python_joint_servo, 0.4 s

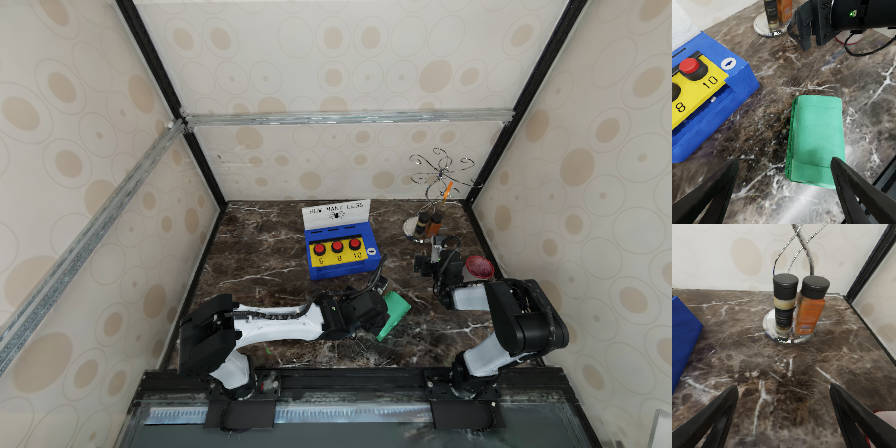R joints 4 90 24 39 6 0, 391 -292 88, 89 -4 -45, -2 -100 4, 93. L joints -72 90 56 -16 -23 -21, 191 -56 133, 57 -43 -70, -65 -75 -7, 93. Camera -135 40 883, 65 1 -76, 0 -100 -1
right.servo_j([0.072, 1.564, 0.423, 0.681, 0.104, 0.001])
right.gripper.move(0.093)
left.servo_j([-1.251, 1.569, 0.972, -0.277, -0.407, -0.359])
left.gripper.move(0.093)

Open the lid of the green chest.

left.servo_j([-1.275, 1.648, 1.072, -0.324, -0.322, -0.363])
